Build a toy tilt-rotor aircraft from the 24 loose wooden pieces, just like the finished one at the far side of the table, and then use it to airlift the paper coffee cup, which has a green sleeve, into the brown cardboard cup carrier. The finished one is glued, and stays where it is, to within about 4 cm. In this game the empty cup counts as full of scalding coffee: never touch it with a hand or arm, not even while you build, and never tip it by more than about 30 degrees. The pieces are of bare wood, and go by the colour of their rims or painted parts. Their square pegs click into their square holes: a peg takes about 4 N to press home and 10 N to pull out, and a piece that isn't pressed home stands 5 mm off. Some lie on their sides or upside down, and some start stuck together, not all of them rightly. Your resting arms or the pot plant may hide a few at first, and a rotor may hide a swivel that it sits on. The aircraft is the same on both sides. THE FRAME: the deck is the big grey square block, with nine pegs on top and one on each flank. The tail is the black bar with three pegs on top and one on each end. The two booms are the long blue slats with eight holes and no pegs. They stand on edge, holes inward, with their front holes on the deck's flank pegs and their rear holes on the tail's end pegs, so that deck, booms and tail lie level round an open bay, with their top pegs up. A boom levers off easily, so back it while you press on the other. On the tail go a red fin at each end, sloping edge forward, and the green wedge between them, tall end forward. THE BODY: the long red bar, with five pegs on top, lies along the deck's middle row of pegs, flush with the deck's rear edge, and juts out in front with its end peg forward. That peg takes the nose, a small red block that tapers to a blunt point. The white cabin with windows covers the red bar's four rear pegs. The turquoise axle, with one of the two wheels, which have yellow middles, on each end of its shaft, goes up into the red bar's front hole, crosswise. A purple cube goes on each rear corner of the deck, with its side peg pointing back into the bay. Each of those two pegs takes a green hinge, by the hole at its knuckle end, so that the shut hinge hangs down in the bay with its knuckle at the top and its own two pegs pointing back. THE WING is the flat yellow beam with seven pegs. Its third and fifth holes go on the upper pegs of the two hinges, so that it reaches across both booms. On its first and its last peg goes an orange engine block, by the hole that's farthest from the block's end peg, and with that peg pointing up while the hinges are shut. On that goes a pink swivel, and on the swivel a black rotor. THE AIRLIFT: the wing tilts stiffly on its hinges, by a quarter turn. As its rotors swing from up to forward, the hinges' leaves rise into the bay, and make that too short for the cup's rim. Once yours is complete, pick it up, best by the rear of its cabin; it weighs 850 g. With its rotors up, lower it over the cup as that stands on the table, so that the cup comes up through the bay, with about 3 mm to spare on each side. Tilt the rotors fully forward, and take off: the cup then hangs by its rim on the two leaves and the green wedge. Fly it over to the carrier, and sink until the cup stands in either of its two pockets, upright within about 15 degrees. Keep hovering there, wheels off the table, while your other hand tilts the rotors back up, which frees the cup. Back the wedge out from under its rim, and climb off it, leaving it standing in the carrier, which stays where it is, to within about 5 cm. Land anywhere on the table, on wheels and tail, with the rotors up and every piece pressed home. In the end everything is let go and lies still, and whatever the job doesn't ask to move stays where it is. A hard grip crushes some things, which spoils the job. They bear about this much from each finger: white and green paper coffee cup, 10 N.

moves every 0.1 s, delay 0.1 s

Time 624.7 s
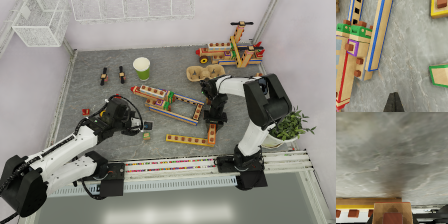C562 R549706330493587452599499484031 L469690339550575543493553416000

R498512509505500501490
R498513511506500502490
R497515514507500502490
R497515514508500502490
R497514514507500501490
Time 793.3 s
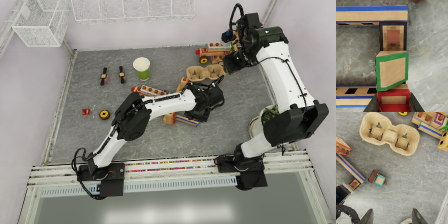C562 R563648379494591540591488540045 L532699348511597522593498462031

L502499503
L502499503
L502499503
L502499503
L502499503
L502499503
L502500503
L502500503
L501500502
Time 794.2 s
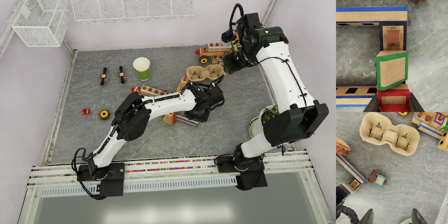C562 R563648379494591540591488540045 L532699349511597522593498462031

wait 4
L501500499
L502500497501501501490
L502500497
L502500498
hold
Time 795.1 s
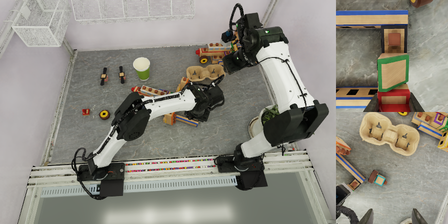C562 R563648379494591540591488540045 L532699350511597524593499463031

L502501499
L502501498
L502501498
L502501498
L501501498
L501502498
L500502499
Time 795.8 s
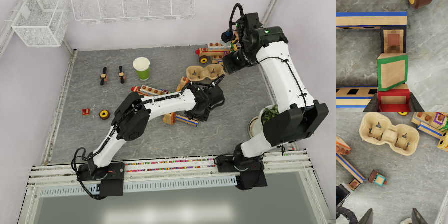C562 R563648379494591540591488540045 L533699350511596524593499462031

L500502499
L500503499
L499503499
L499504499
L499504500
L499504500
L499504500
L499503500
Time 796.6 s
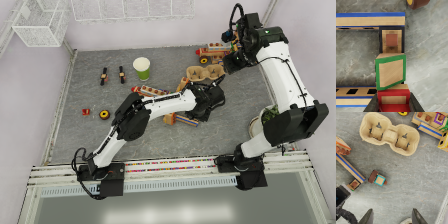C562 R563648379494591540591488540045 L533699349511596524593499462031

L499502500
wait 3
L499500502
L499501503
L499501503
L498502503
L499502503
L499503503
L499503502
L499504502500499500490
L499505502
L499505503
L499505503
L499505503
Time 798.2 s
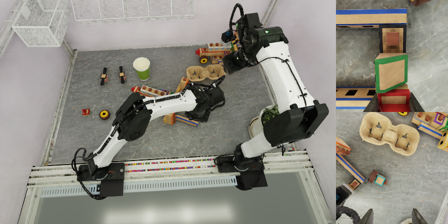C562 R563648379494591540591488540045 L533700349510597524593500462031

L499504503
L499504503
L499504503
L499504503
L499504501
L499504500
L499504500
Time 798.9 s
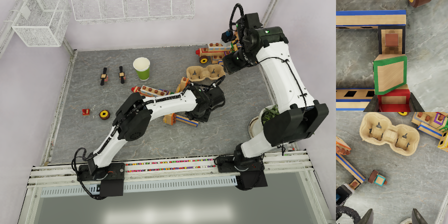C562 R563648379494591540591488540045 L533700349510597524593499462031

L500500500
L500500500
hold
hold
L500498500
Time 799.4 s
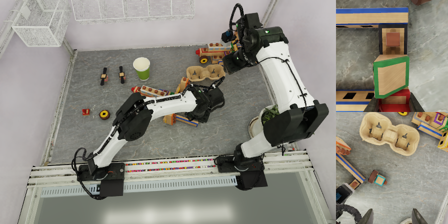C562 R563648379494591540591488540045 L533701349510596524593500462031

L500498500
L500499500
L500501500
L499507499499500501490
L498512499
L498516499499500502490
L496518498498500503490
L496519498498500504490
L495521497497500504490
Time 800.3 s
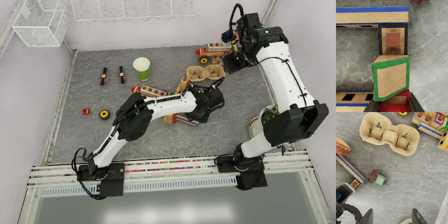C562 R563648379494591540591488540045 L533703349510597524593500462031

L494523497497500505490
L493524497497500505490
L492526496497500506490
L492526496497500506490
L492526497497500506490
L492525497497500506490
L492525497497500506490
L492525497497500505490
L492525496497500506490
L492526497497500506490
L492525497497500506490
L492525496497500506490
L492525497497500506490
L492526497497500506490
L492525497497500505490
L494517498498500504490
L497509499499500502490
L499504498500500501490
L501498497500501500490
L501499497
L501499498
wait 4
L500499499500500500516
L500499500500500500516
L500499500500500500514
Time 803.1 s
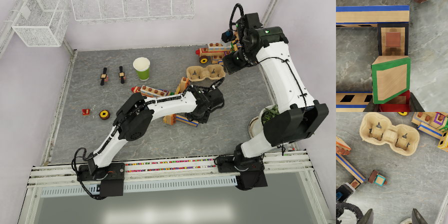C562 R563648379494591540591488540045 L533703349510597524593500462045

hold
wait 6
L499489498
L498478495
L497458491
L497440488
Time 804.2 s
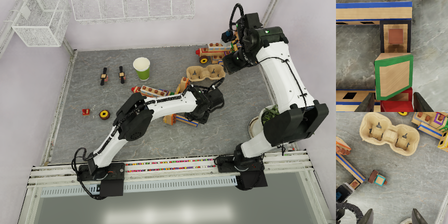C562 R563648379494591540591488540045 L531701349508597523593502462045

L487434499501498498500
L475433512501496498500
L465450524500495499494
L461467532499495500494
L460481534499496500500
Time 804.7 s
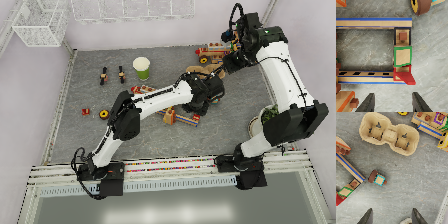C562 R563648379494591540591488540045 L525683354508597524594501467040

L473487520
L475489515498500499493
L475487518499500498492
L469487522499500498500
L474486519
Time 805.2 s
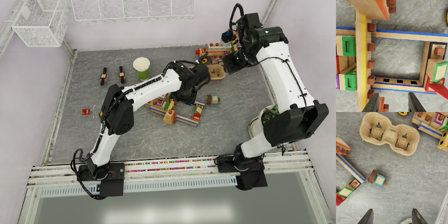C562 R563648379494591540591488540045 L513683363504597522596502471033

L473486519500499497500
L474486518500500496500
L469487520500499496500
L477487516501500496500
L475487517501499496500
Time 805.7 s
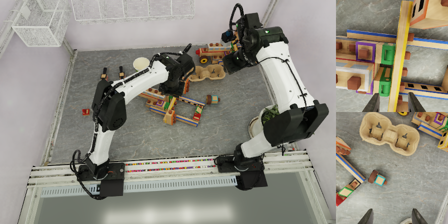C562 R563648379494591540591488540045 L499683371502598520597503476033

L474488516501500496500
L467488518501499496500
L475488514501500496500
L473487514502499496500
L472488513502500496500
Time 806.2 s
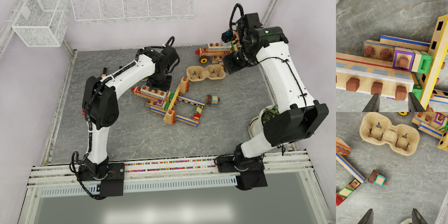C562 R563648379494591540591488540045 L487682378501598519598502481033

L466489513501499496500
L474488512502500496500
L472489512503499496500
L471490509503500496500
L464490509502500497500
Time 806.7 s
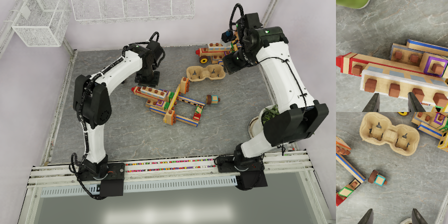C562 R563648379494591540591488540045 L472682381501599517599502484033

L473489509503500496500
L472489509503499496500
L471491505503500497500
L464492505503499497500
L471491505503499497500
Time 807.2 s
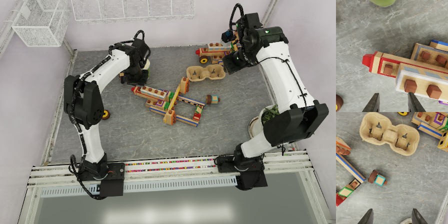C562 R563648379494591540591488540045 L457683384500599516599502489033

L470491505504499497500
L470492503504500496500
L463493501503500497500
L471491503504500497500
L472492502504500497500
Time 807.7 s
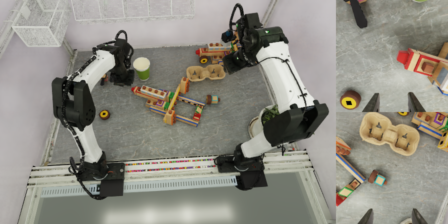C562 R563648379494591540591488540045 L444683384500599516600501494033

L472494498504500497500
L465495495504499497500
L471493498504499497500
L472493498505499498500
L472494496505500498500
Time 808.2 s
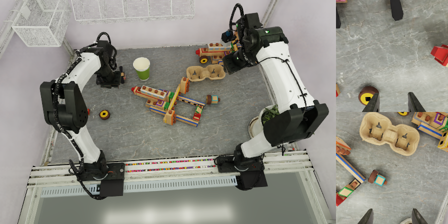C562 R563648379494591540591488540045 L430684381500599516600501499033

L465497492505499498500
L471495495505499498500
L472495494506500498500
L473496492506500498500
L467498488505499498500
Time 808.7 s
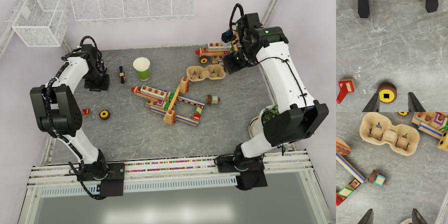C562 R563648379494591540591488540045 L418685377500599517600500502033

L473496493505499499500
L475497492506500499500
L475498488506500499500
L470499483506499499500
L475497489506499499500
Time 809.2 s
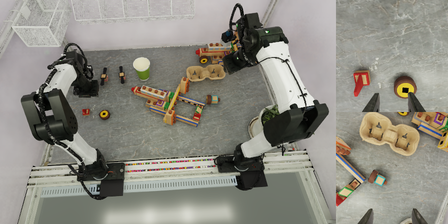C562 R563648379494591540591488540045 L403687368498599517599500510033

L478498490507500499500
L482500489507501499500
L481501487506500499500
L481499489506500500500
L486498494507501500500
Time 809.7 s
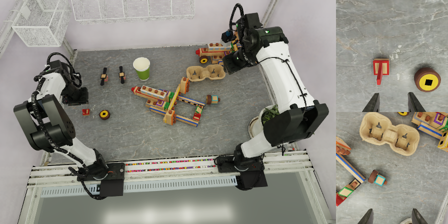C562 R563648379494591540591488540045 L395689361498598519599500514033

L492501498506502500500
L495503501506502500500
L497504504506502500500
L497505504505501500500
L497504504505501500500
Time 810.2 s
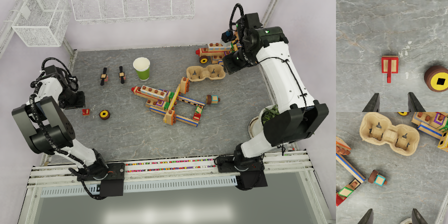C562 R563648379494591540591488540045 L393692360497598520599500513033

L497505505505501500500
L497506504504501499500
L498504504504501499500
L499502504504501499500
L500502503503501499500
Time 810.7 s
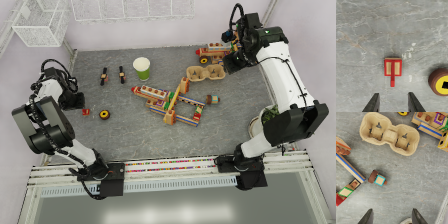C562 R563648379494591540591488540045 L392693360496598521599501513033

L501502503503501498500
L501502503503501498500
L501502503503501499500
L501501502
L501500502
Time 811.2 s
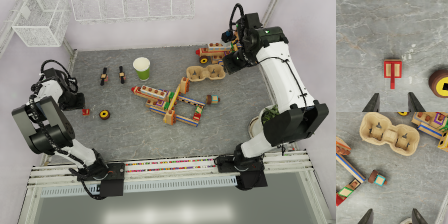C562 R563648379494591540591488540045 L392694360497597523599500513033

L500498502
L500498501
hold
hold
hold
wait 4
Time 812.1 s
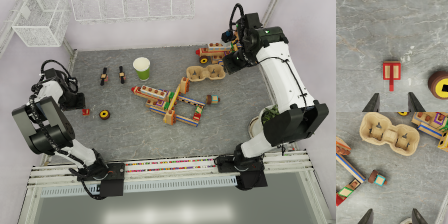C562 R563648379494591540591488540045 L392694361498597524599499512033

hold
hold
L498504497
L497508495500500499500
L498509496
L501507501
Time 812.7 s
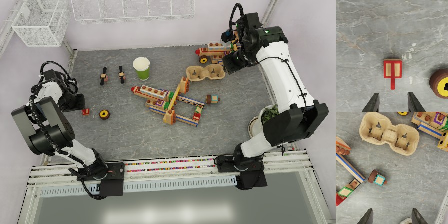C562 R563648379494591540591488540045 L391696358498597523599499513033

L502507506
L502510508
L502516508
L502519508
L502518507
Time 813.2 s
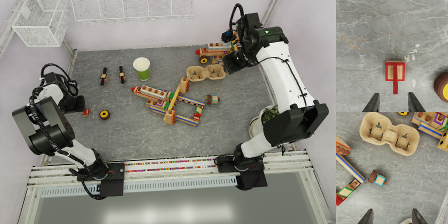C562 R563648379494591540591488540045 L390699359497597525599499513033

L502517507
L502515507
L502516506
L503516505
L504514505
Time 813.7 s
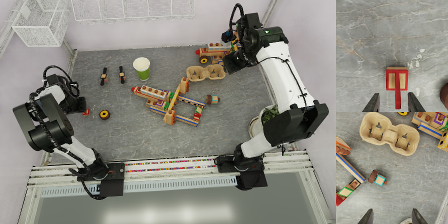C562 R563648379494591540591488540045 L390702361497597525599500513033

L504513505
L504513505
L504512504
L505511503
L505509503
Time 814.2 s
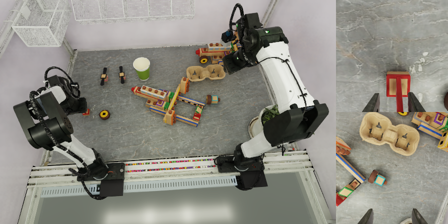C562 R563648379494591540591488540045 L389704361497597526599500513033

L505508502
L505508502498501498500
L505508502498501498500
L505507501
L503503502
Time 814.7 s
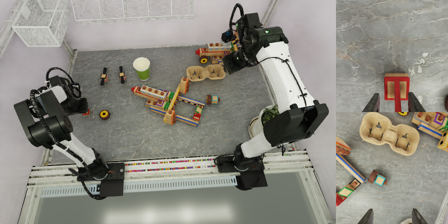C562 R563648379494591540591488540045 L391706361498597524599499512033

L501500502
hold
hold
L500500501500500500467
L500500501500500500467
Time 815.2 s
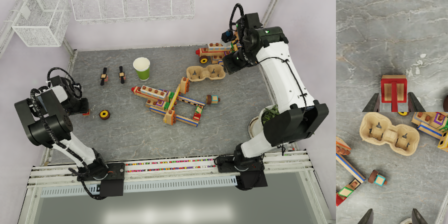C562 R563648379494591540591488540045 L391706362499597524599498512009

L499499501500500500488
L499499501500500501495
L499499501500500501495
L499499501500500501495
L498489500
L497478500500499500495
L503461501
L511447501499498499495
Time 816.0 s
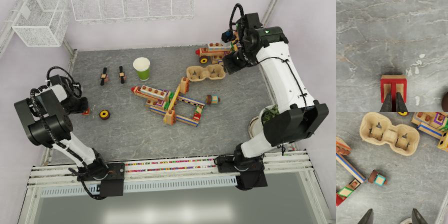C562 R563648379494591540591488540045 L391701363499597524599498513006

L526457500498495499495
L538474497496493498495
L545493492492490497495
L530499490493490498495
L526499491494488500495
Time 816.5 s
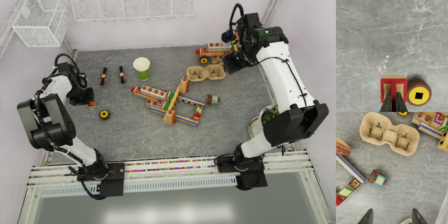C562 R563648379494591540591488540045 L407694367502598521599495516006

L528499492495487501495
L535500492495486502495
L526499492496489501495
L523500489497488502495
L523501486497486503495
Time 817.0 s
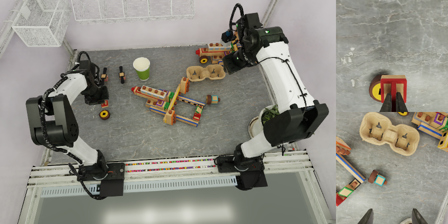C562 R563648379494591540591488540045 L420694367500598518596495526006

L531502485496486503495
L538502481496486503495
L534502478497484504495
L529503477497484504495
L527503474498483505495
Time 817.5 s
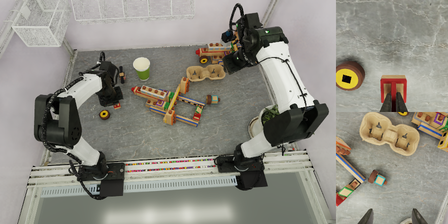C562 R563648379494591540591488540045 L437695364498599516594496535006

L526502474499483505495
L523502474500484506495
L522501472501484506495
L520501471502483506495
L517501471502484506495
